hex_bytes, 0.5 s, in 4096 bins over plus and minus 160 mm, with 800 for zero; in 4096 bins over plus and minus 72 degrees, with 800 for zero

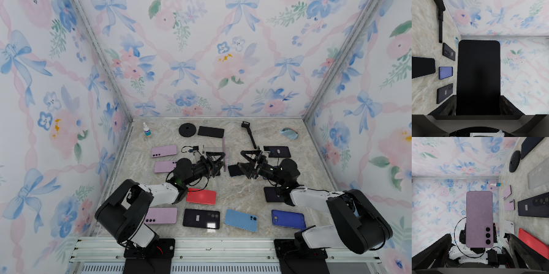R 153 675 421, -87 -1 50, 0 100 1, 91. L 67 674 420, 87 0 49, 0 -100 -1, 68. Camera 885, 0 78 63, 100 0 0

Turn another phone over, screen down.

80F7FEA7A80D8187FA00C8038148017F6803805B42
